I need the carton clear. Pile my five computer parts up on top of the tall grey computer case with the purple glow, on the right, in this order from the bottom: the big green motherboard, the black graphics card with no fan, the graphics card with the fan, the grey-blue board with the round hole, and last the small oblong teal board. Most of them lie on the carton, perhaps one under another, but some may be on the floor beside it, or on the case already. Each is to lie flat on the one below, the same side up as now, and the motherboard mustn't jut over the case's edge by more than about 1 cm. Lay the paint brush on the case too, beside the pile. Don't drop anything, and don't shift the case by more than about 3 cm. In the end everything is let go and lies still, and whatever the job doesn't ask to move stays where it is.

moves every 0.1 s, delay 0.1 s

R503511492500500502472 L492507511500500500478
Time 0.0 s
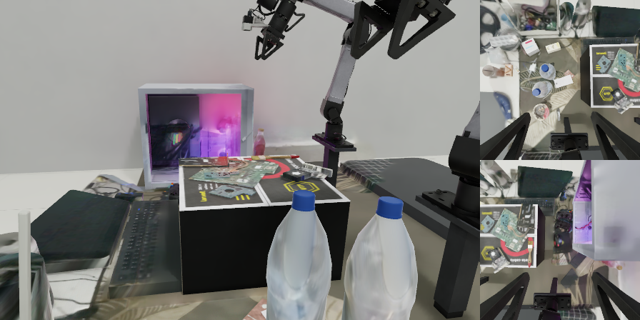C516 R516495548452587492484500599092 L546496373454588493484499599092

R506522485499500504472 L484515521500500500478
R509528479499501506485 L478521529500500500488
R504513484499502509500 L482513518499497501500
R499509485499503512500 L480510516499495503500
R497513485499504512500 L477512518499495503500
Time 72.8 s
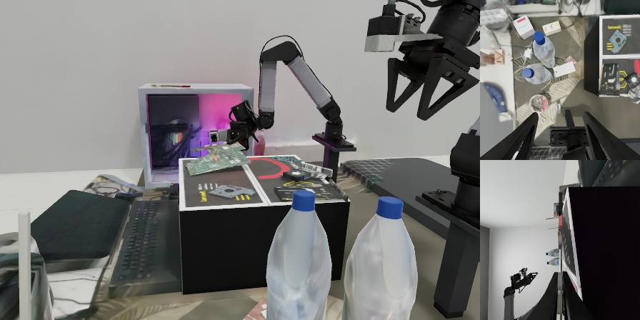C516 R492561513458515411511599512008 L562517374460591495485499599068

R515427516496517505493
R517429522496521506493
R518434527495524506493
R516436531495527506493
R515437532495528506493
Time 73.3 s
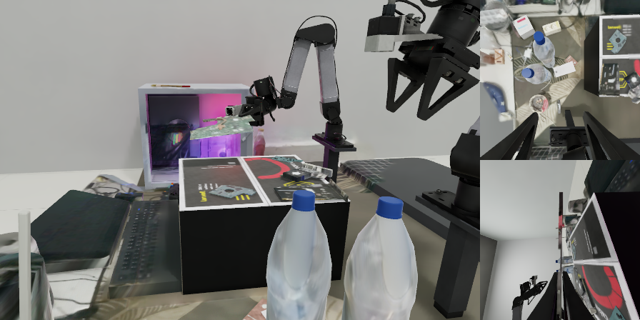C516 R502538519438512422510599507008 L562517374460591495485499599068

R516437533495529506493
R516438533495529505493
R516442533495529504493
R510442528494529502493
R504440525494530501493
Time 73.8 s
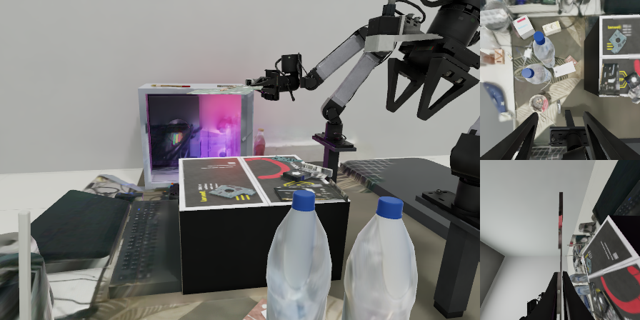C516 R511515528417505445503600504008 L562517374460591495485499599068

R496452520494523500493
R495461515496516503493
R496471514496511506493
R497472510497507508493
R498463506497504512493
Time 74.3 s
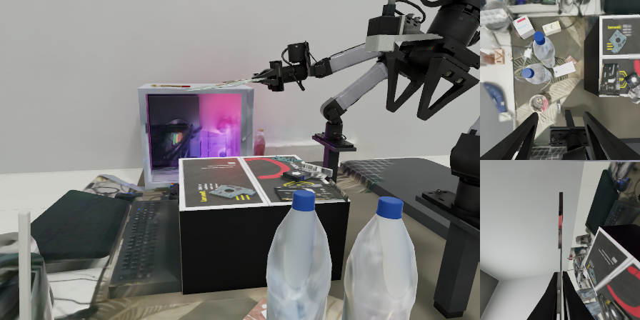C516 R510514532409515460516599501008 L562517374460591495485499599068

R499458503497503515493
R499457503498502516493
R499459502499502515493
R499465500500500514493
R499473500500500512493
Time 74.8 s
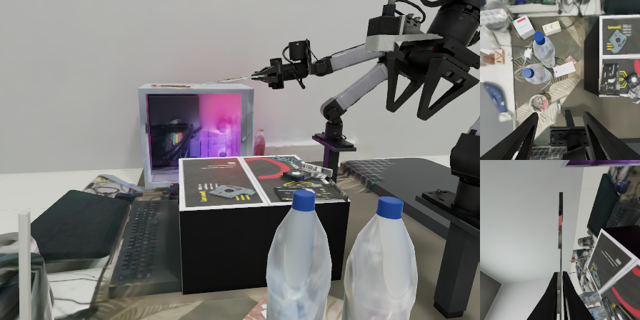C516 R510508533408510463511599498008 L562517374460591495485499599068

R500482499500500509493
R500488499500500506493
R500493499501500504493
R500497500
hold
